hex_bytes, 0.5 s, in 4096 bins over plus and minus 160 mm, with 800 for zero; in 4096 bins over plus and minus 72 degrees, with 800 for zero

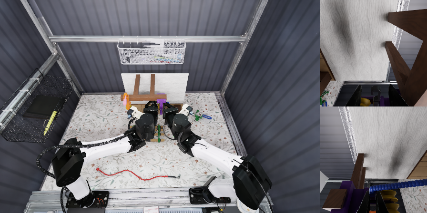R 26 582 499, -32 0 95, 0 100 0, 8. L -38 583 506, 9 0 100, 1 -100 0, 36. Camera 891, 0 77 64, 100 0 0

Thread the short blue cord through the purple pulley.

800800800800800800FFF7FE7FA82B8008008009B9
